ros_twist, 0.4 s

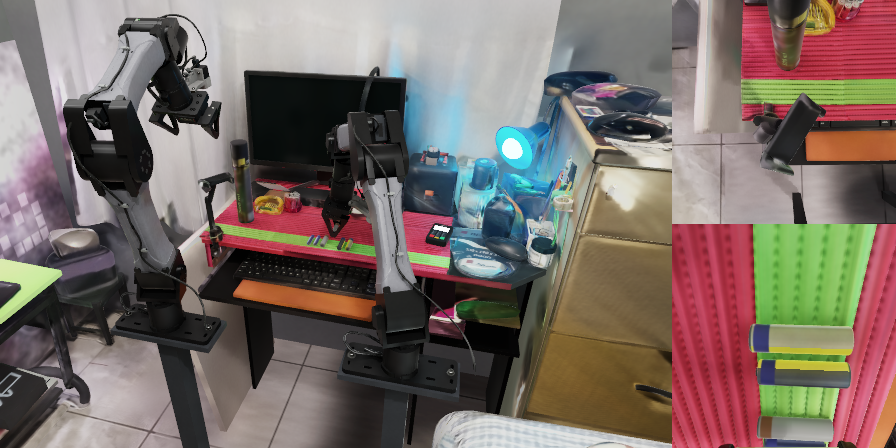R 402 -13 54, 4 14 -99, -100 -1 -4, 46. L 274 271 327, 50 0 -86, 0 -100 -1, 91. Camera -626 -267 669, 84 21 -50, 24 -97 0

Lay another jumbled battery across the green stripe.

right_twist: {linear: {x: 0.000, y: 0.000, z: -0.003}, angular: {x: -0.01, y: 0.00, z: 0.00}}
right_gripper: {position: 0.036}
left_twist: {linear: {x: 0.000, y: 0.000, z: 0.000}, angular: {x: 0.00, y: 0.00, z: 0.00}}
left_gripper: {position: 0.092}
